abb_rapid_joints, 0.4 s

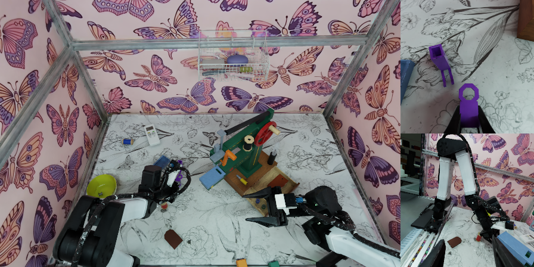R joints 28 59 14 57 -65 -3, 140 -54 257, -7 99 10, 97 4 24, 54. L joints -14 88 26 19 15 14, 330 177 42, 63 -42 -66, -55 -83 0, 17. Camera -108 70 880, 64 1 -77, 0 -100 -2
T_ROB_R: MoveAbsJ [27.5,59.0,14.3,57.3,-65.4,-2.8], vmax, fine, tool0;
T_ROB_R: g_MoveTo 54.2;
T_ROB_L: MoveAbsJ [-14.3,87.9,25.7,19.0,14.8,13.8], vmax, fine, tool0;
T_ROB_L: g_MoveTo 17.3;

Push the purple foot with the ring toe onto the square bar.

T_ROB_R: MoveAbsJ [33.1,62.5,16.9,55.7,-58.4,-4.8], vmax, fine, tool0;
T_ROB_R: g_MoveTo 53.6;
T_ROB_L: MoveAbsJ [-13.0,70.6,28.2,2.6,22.9,17.6], vmax, fine, tool0;
T_ROB_L: g_MoveTo 2.8;
